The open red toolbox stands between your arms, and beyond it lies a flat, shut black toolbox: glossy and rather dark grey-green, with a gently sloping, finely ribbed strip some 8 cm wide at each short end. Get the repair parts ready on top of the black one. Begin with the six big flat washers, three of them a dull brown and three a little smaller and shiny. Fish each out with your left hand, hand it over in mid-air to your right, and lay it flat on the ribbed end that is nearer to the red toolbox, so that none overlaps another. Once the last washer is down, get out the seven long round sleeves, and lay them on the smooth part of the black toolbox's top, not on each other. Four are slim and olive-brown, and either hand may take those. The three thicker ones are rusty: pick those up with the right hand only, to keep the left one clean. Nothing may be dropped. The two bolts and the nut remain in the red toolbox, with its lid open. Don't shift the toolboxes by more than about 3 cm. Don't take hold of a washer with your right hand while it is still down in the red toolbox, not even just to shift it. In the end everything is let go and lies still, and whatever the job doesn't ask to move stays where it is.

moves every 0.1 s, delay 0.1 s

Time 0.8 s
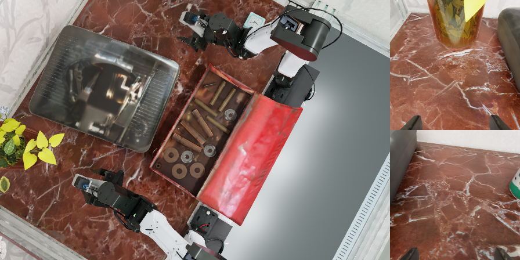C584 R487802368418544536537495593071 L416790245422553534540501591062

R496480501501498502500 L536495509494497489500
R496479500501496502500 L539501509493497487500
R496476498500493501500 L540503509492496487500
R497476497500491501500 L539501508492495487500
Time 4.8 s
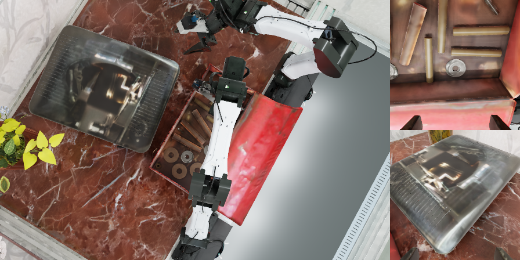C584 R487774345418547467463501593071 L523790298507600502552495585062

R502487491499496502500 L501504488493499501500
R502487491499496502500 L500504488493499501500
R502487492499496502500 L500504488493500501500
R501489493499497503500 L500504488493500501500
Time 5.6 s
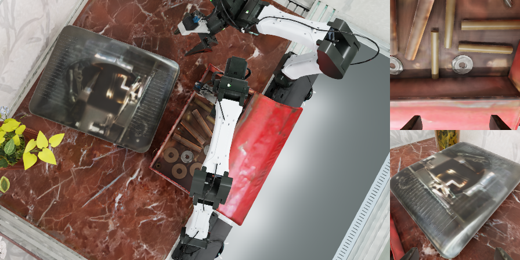C584 R487770342418544463459500591071 L523791295506600496552501586062

R500502501
R500502501
R500502501
R500502501
R500502501
R500502501
R500502501
R500502501
R500502501
R500502501
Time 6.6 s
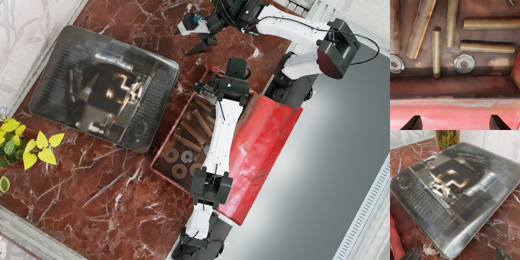C584 R487770342418544463459501591071 L523791295506600495551501586062

R500502501
R500502501
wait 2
L502494502502500499500
L503488503503500499500
L506504504502500499500
L508521503499500499500
L508536501497500500500
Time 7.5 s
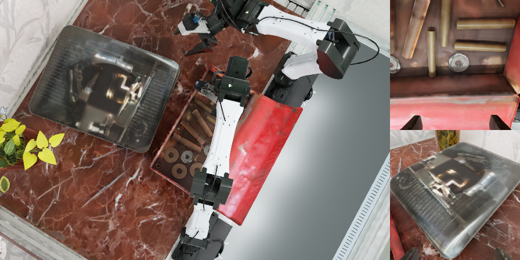C584 R487770342418544463459501591071 L524790296506600498552499586062

L508545502497499499500
L508549504
L507547504
L506536505
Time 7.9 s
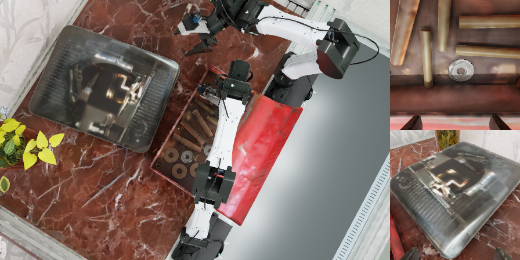C584 R487770342418544463459501591071 L526804295506600494552502586062

L506529505
L505525504
L504525501
L503524499
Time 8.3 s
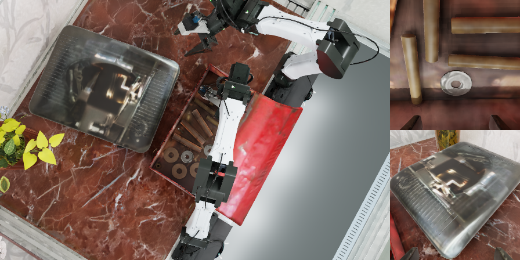C584 R487770342418544463459501591071 L527810296507600496551500586062

L503521499
L503518499
L502517498
L502517496
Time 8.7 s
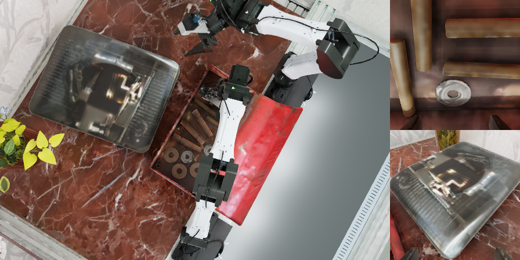C584 R487770342418544463459501591071 L527814297507600497551499586062

L501518495
L501517495
L501514496
L501511496
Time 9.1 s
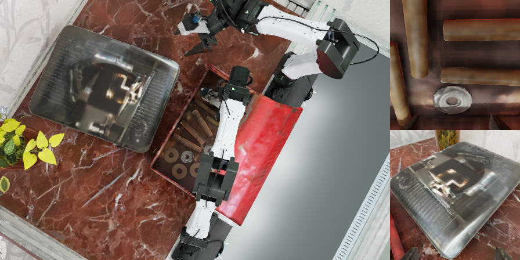C584 R487770342418544463459501591071 L528817297507600497551499586062

L501509496
L501508495497500499500
L501508494497500499500
L500507494
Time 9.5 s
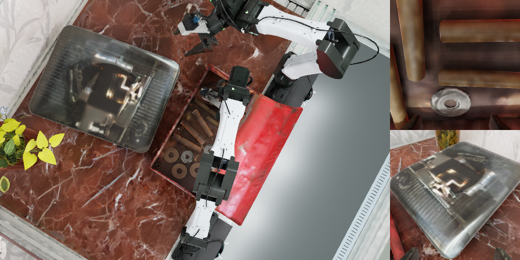C584 R487770342418544463459501591071 L528818297507600497551499586062

L500505496
hold
hold
hold
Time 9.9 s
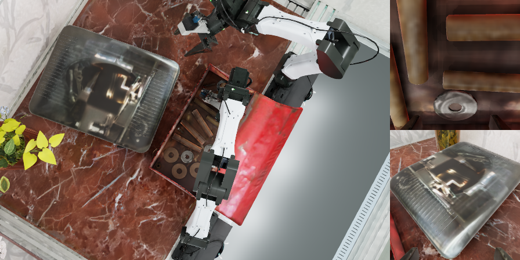C584 R487770342418544463459501591071 L528819296508600495551500586062

hold
L500502500
L501504499
L501507499
L500508499
L501509500
L501508501
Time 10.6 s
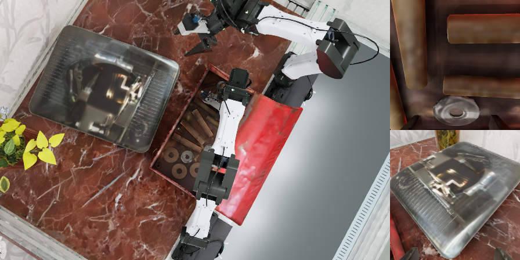C584 R487770342418544463459501591071 L528821295508600495551501586062

L501506501
L501504501
L501504501
L501504501
L501504501
L501504501
L501504501
L501504501
L501504501500500500469
